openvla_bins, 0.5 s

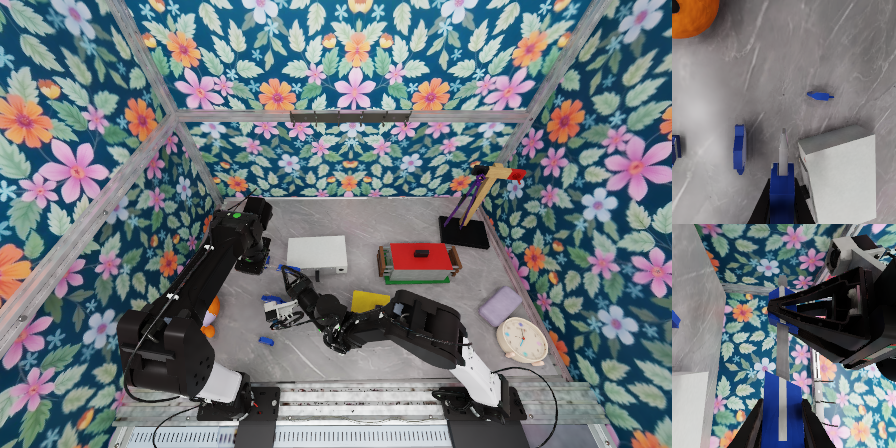R -144 137 704, -67 -65 36, 0 -49 -87, 25. L -230 116 715, -18 45 87, 17 -86 48, 13. Camera 804, 0 -63 -77

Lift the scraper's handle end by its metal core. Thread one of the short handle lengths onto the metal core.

128 128 128 128 128 128 0 128 127 128 128 127 128 101
